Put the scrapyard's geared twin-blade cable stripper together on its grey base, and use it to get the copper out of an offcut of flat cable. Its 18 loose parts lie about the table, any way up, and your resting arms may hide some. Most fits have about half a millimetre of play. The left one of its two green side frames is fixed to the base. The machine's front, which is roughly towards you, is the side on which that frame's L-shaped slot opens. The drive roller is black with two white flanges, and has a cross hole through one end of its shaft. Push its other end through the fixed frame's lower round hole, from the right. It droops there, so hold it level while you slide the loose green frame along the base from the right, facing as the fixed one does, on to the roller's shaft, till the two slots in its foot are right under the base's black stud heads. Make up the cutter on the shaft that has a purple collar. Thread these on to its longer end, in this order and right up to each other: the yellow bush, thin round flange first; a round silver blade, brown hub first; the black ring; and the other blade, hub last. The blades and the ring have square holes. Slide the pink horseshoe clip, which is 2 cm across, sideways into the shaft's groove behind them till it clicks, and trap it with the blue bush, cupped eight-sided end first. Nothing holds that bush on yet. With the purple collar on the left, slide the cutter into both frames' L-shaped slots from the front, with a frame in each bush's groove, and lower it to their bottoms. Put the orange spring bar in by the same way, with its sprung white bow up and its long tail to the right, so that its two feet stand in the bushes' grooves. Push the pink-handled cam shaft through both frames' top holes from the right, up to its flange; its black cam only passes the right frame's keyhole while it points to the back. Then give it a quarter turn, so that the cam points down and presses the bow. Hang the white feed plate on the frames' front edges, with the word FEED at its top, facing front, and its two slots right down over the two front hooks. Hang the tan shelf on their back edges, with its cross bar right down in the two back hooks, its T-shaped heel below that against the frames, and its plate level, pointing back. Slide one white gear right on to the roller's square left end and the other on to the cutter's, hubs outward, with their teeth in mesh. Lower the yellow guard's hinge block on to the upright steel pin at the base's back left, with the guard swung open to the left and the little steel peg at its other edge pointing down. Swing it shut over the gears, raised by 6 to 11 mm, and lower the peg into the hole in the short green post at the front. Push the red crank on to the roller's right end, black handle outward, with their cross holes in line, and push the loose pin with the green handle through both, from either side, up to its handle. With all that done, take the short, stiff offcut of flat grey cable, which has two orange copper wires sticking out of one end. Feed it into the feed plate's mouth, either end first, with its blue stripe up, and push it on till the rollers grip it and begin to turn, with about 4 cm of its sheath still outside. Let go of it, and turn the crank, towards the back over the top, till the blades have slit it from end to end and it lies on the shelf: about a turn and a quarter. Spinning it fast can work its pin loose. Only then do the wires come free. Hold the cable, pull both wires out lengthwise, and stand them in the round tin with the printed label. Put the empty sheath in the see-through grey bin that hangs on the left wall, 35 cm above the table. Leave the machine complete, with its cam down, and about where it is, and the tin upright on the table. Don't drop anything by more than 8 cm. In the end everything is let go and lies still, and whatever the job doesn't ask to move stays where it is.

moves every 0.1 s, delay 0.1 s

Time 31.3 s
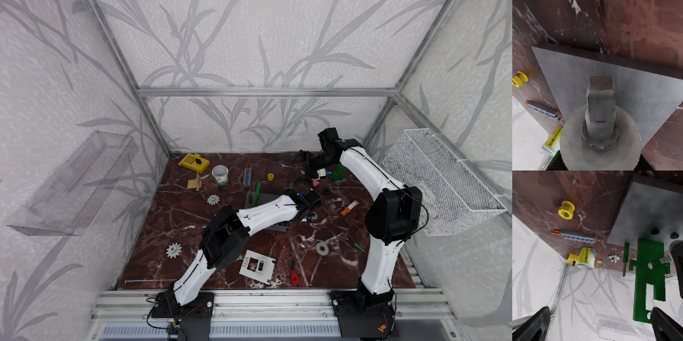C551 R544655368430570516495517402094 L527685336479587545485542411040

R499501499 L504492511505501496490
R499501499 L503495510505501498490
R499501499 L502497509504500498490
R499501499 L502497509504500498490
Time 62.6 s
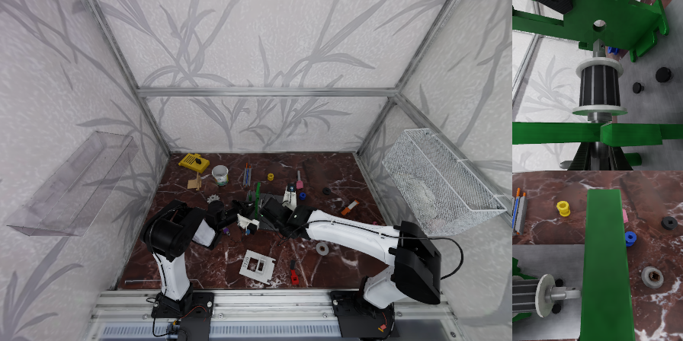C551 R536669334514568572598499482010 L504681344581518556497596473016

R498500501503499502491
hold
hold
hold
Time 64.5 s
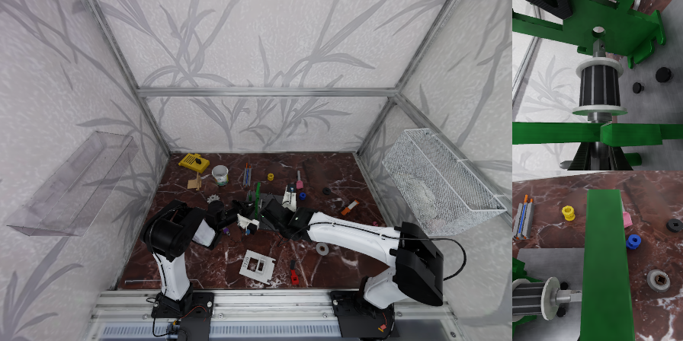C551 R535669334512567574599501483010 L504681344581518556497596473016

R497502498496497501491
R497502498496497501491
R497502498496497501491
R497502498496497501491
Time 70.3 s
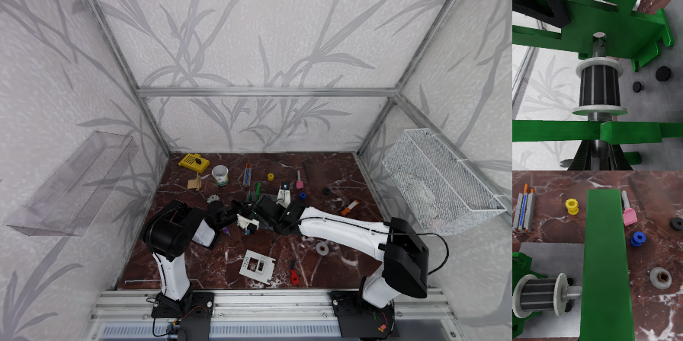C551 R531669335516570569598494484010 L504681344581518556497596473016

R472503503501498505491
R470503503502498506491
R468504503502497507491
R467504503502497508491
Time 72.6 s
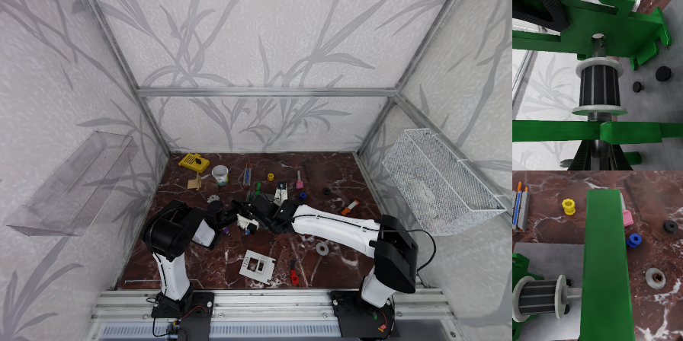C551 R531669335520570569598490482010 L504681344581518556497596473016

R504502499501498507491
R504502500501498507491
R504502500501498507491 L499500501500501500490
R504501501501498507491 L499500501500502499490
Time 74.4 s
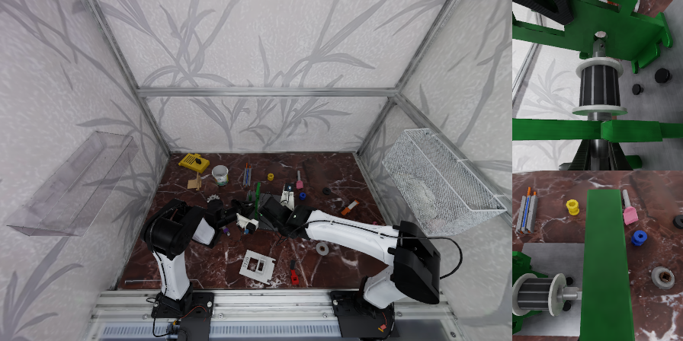C551 R533669334510570571599501485010 L504681344583517553497596473016

hold
hold
hold
R500500502
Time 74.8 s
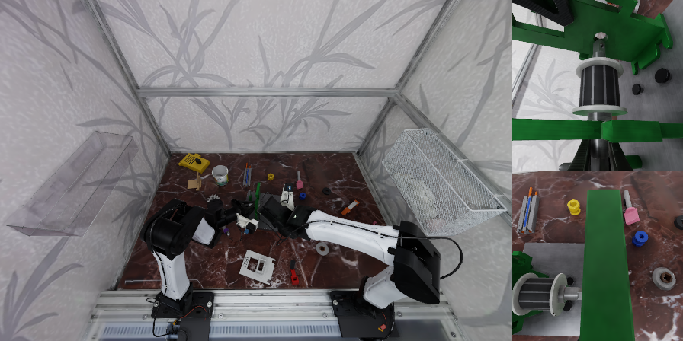C551 R533669334509570571599501486010 L504681344583517553497596473016

R499499503
R499499505500502501491
R499499506
R498499505
R498499504
R498500503
R498500503
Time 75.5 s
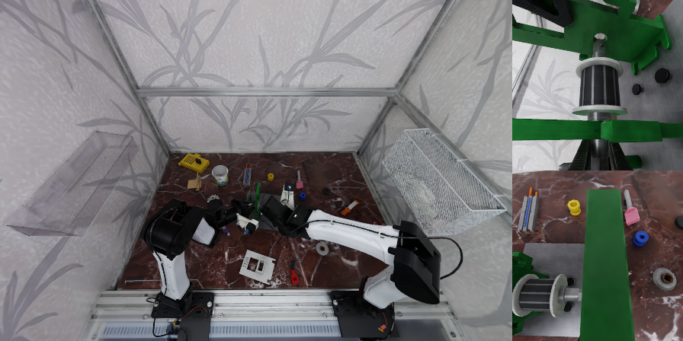C551 R533669334509570571599502486010 L504681344583517553497596473016

R498500503
R498500503
R498499503
R498500503
R498500503
R499500502
R499500502
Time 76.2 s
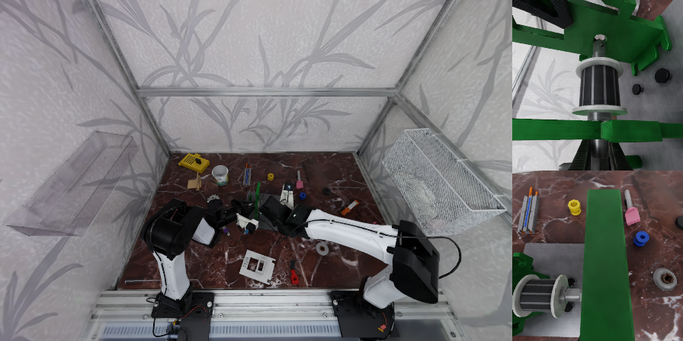C551 R533669335509570571599501486010 L504681344583517553497596473016

R499500502
R499500502
R499500502
hold
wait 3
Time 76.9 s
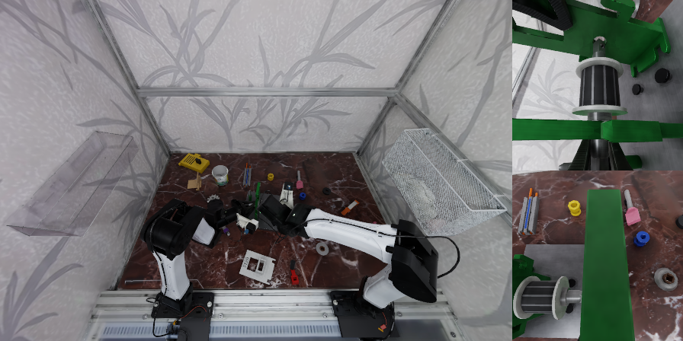C551 R532669335509570571599502485010 L504681344583517553497596473016

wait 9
R497500501
R494500501
R492500501
R491500501
R489500502
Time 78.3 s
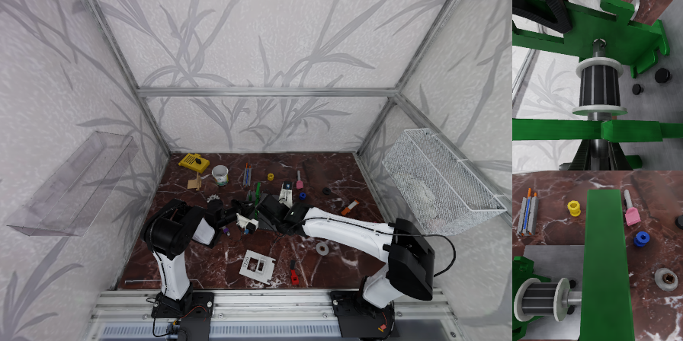C551 R532669336511571570599501483010 L504681344583517553497596473016

R487500502
R485501503
R483501503502498502491
R483501503502498502491
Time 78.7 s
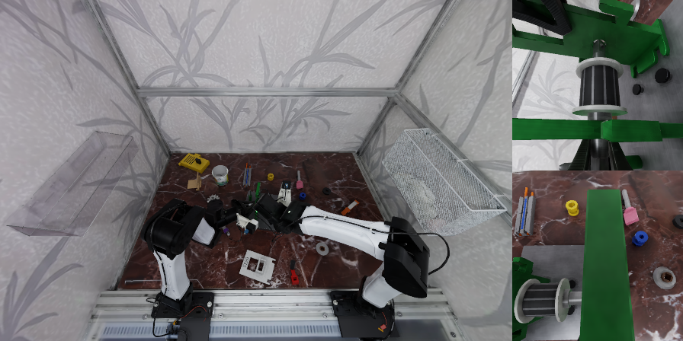C551 R531669336514571569598499482010 L504681344583517553498596473016

R485501503502498503491
R488501502502498503491
R492501501502498502491
R493501501501498502491
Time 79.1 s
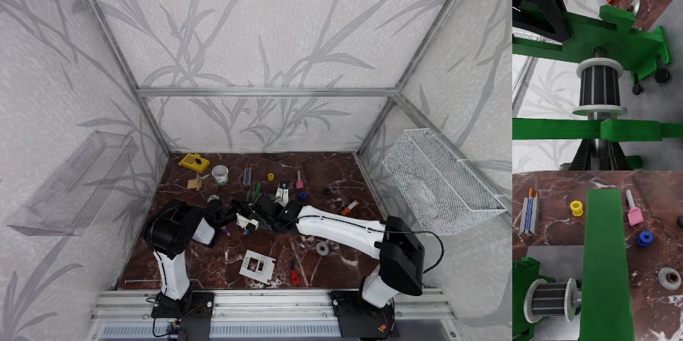C551 R529669336512571570598500483010 L504681344584517552497596473016

R493501501
R493501501
R494501501
R494501501
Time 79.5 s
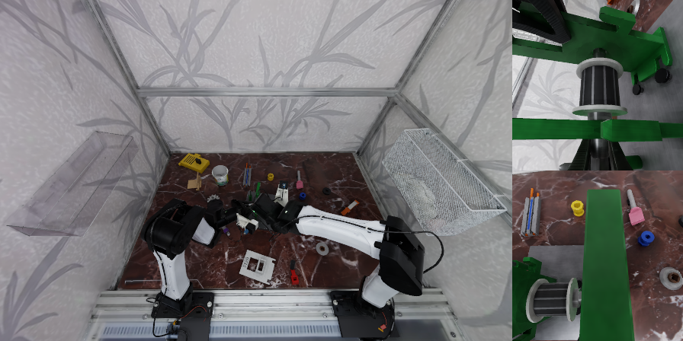C551 R528669336511571570599501483010 L504681344584517552498596473016

R494501501
R494501501
R494501501
R494501501
R494501501
R496501501
R497500501
hold
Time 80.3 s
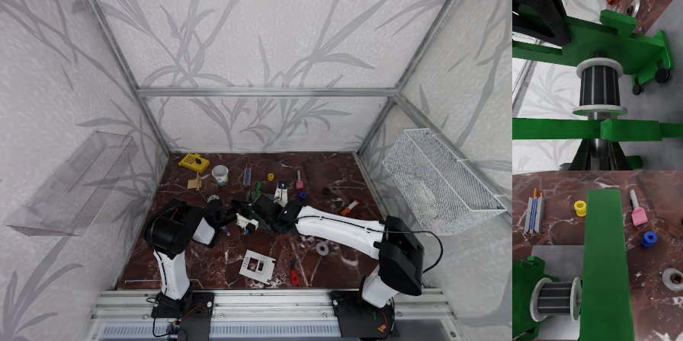C551 R527669336510570570599501484010 L504681344584516552498596473016

R497500501
R494500501
R492500502
R490500502
R489500503
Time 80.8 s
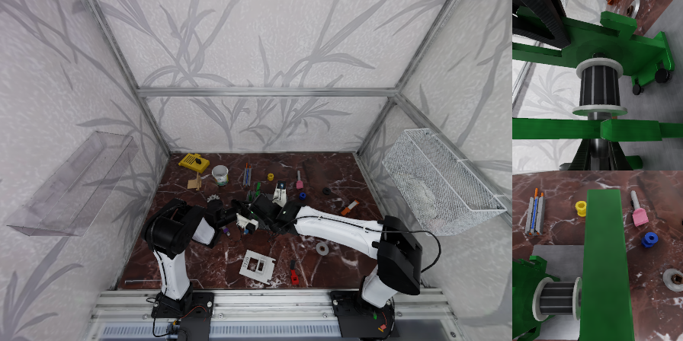C551 R527669336511570571599500484010 L504681344584516552498596474016

R487500504
R489500504
R493500503
R493500503501501503491
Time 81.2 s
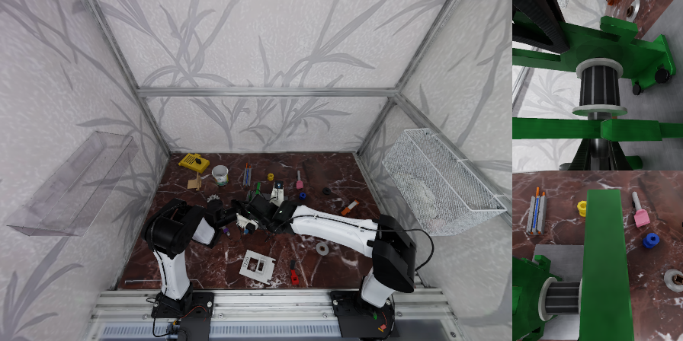C551 R525669336512570571599499485010 L504681344584516552498596473016

R493500503501501504491
R493500503501501504491
R494500503501501504491
R494500503501501504491
R494500503501501504491
R493500503501501504491
R494500503501501504491
R494500503501501504491
R493500503501501504491
R493500503501501504491
R494500503501501504491 L500500500500500500514
R493500503501501504491 L500501500500500500510
R493500503501501504491 L500501500500500500508
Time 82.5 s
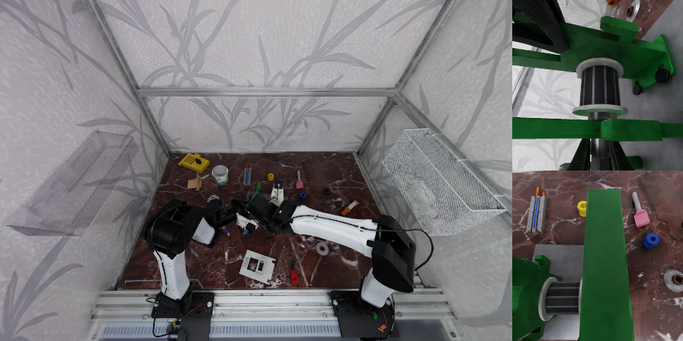C551 R525669336512570571599498485010 L504680345584516552498596474026

R493500503501501504491 L500502498
R493500503501501504491 L500501498
R493500503501501504491 L500501498
R494500503501501504491 L500501498
R493500503501501504491 L500501498
R493500503501501504491 L500501498
R493500503501501504491 L500501498
R493500503501501504491 L500501498
R493500503501501504491 L500501498
R493500503501501504491 L500501498
R493500503501501504491 L500501498
R493500503501501504491 L500501498
R495501502501501504491 L500501498
R497501501501500505491 L500501498
R497501500501500505491 L500501498
R498501499501500506491 L500501498
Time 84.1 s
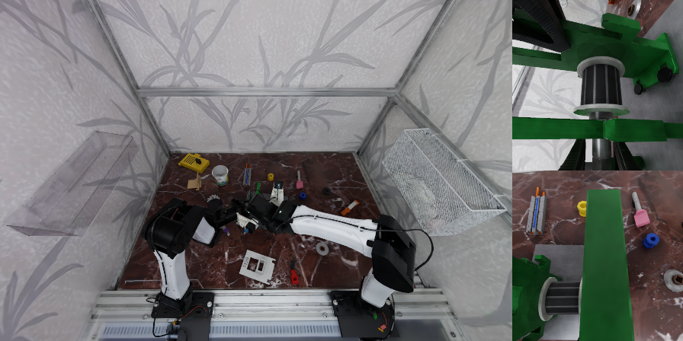C551 R525669336512570571599499485010 L504681345584516552498596474026

R495501500501500505491
R493501501500500505491
R490501501500500504491
R488501502500500504491
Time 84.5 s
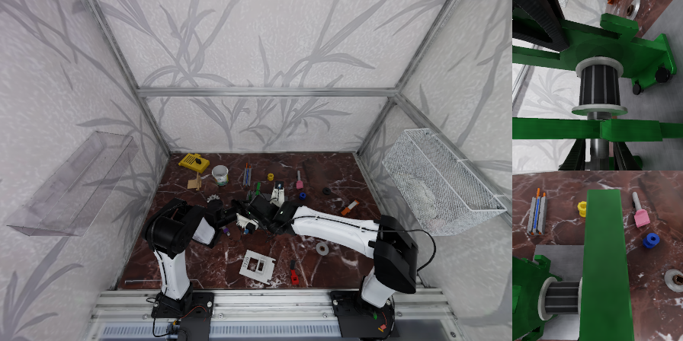C551 R525669336511569571599499485010 L504681344584516552498596473026

R488501502500500505491
R489501501500500505491
R489501501501500505491
R489501501501500505491
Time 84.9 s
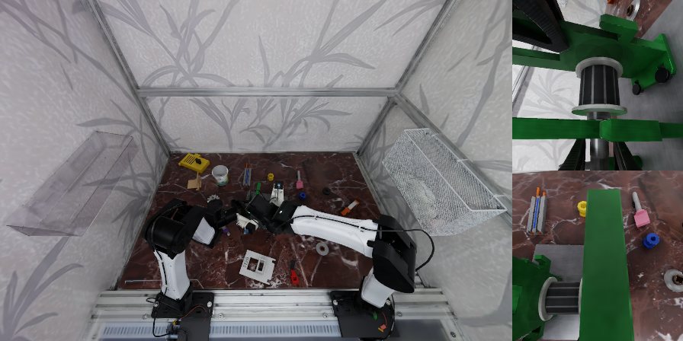C551 R525669336512570571599499485010 L504681344584516552498596473026

R489501501501500505491
R489501501501500505491
R489501501501500505491
R489501501501500505491
R489501501501500505491
R489501501501500505491
R489501501501500505491
R489501501501500505491
R489501501501500505491
R493501501501500505491
R496501500501500505491
R500501500501500505491
R503501499501500505491
R502501499500500505491
R500501499500500504491
R496501500499502503491
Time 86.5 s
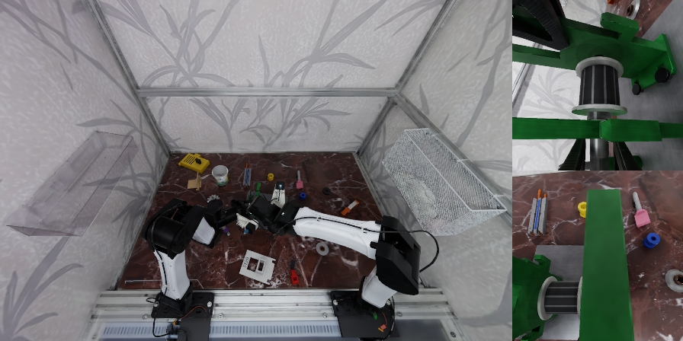C551 R526669336510569572599501485010 L504681344584516552498596473026

R494501500499503503491
R494501501499503503491
R494501501499502502491
R494501501500501501491
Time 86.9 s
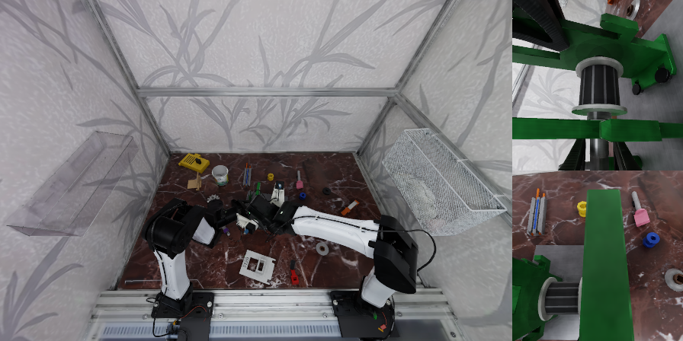C551 R525669336512570571599500484010 L504681344584516552498596473026

R495501501500499501491
R495502500500498502491
R496501499500497503491
R498501499501496505491
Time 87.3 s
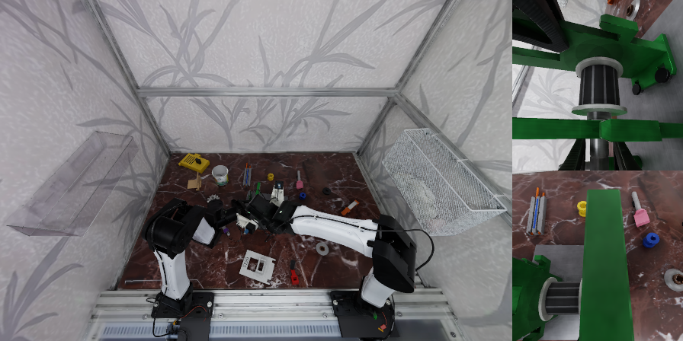C551 R525669336512570571599499484010 L504681344584516552498596473026

R499501499501497507491
R499500500501499508491
R496500500500501506491
R496500500499503505491
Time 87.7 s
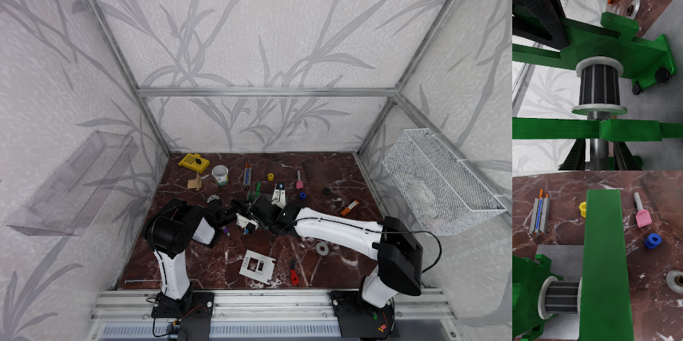C551 R526669336509569572599502486010 L504681344584516552498596473026

R495500500499502504491
R494500500499501502491
R494501500
R495500501
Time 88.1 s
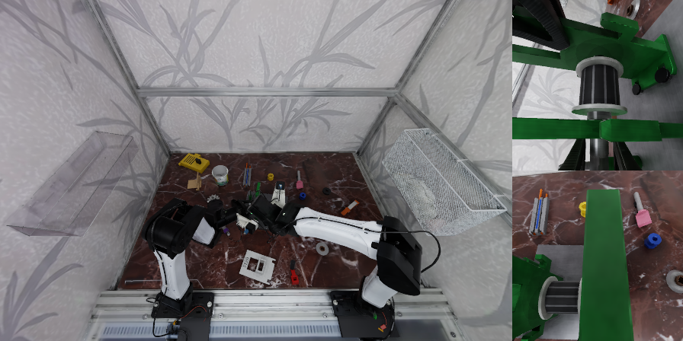C551 R526669336510569571599501486010 L504681344584516552498596473026

R496501501500502503491
R496501500500502503491
R496501500500501503491
R496501500500501503491
R496501500500501503491
R496501500500501503491
R496501500500501503491
R496500501500501503491
R496500501500501503491
R496501501500501503491
R496501500500501503491
R494501501500501503491
R491501501500501503491
R489501502500501503491
